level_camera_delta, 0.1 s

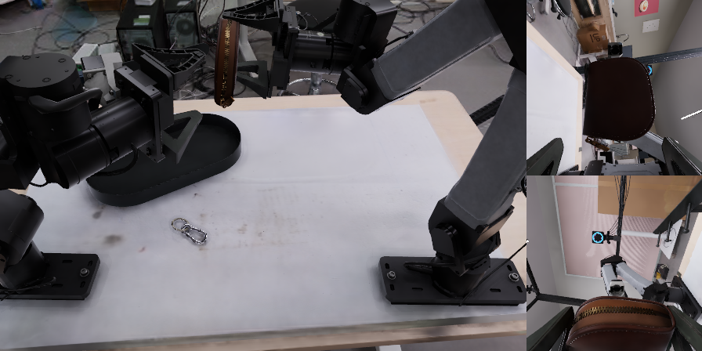R -46 286 550, -99 -11 -3, -11 99 8, 84. L -85 292 447, 65 3 76, 14 -99 -8, 92. Camera 550, 0 71 71, 100 -1 0

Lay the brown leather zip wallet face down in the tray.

R500500500500500500480 L516500509499503499500
